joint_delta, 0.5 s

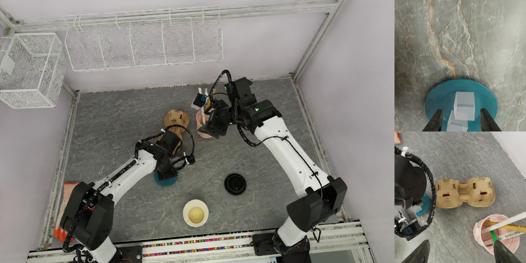R joints 21 104 102 -52 -30 -36, 403 -59 250, 29 66 -69, 92 -39 1, 69. L joints -34 109 75 -51 4 46, 295 90 43, 2 -9 -100, -99 -16 0, 40. Camera 54 -17 895, 43 -2 -90, -9 -100 -2

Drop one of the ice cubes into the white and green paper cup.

R500500500500500500501 L499504484511491501499
